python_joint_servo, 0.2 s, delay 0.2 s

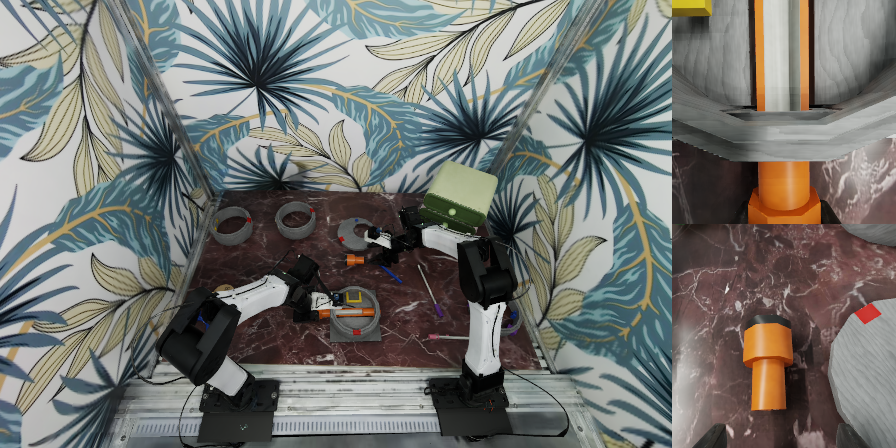R joints 14 122 82 -27 -46 -62, 418 -77 55, 7 76 -65, 100 -9 0, 59. L joints -32 90 45 -33 16 55, 217 112 29, 0 -35 -94, -100 -1 0, 32. Camera -99 68 890, 61 -2 -79, -1 -100 2
right.servo_j([0.245, 2.135, 1.431, -0.471, -0.804, -1.075])
right.gripper.move(0.059)
left.servo_j([-0.553, 1.571, 0.789, -0.569, 0.274, 0.963])
left.gripper.move(0.032)

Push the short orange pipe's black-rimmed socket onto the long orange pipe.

left.servo_j([-0.605, 1.622, 0.831, -0.548, 0.275, 0.923])
left.gripper.move(0.000)
